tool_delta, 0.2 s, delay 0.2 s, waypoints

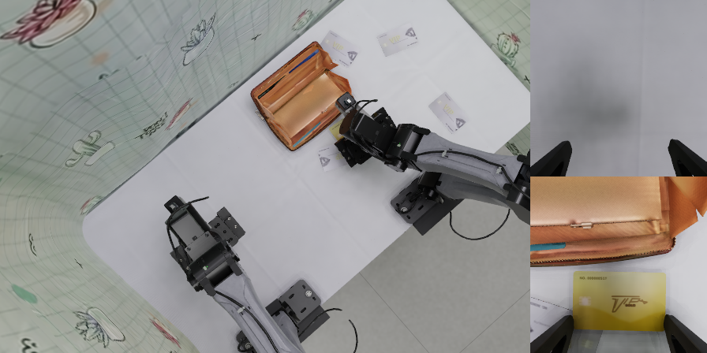R 203 1261 212, -21 93 31, 80 -3 60, 86. L -127 1162 -20, -17 97 19, 76 0 65, 91. Camera 1280, 0 100 9, 100 0 0

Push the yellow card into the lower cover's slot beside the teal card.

R518496504502504500493 L500500500500501500501
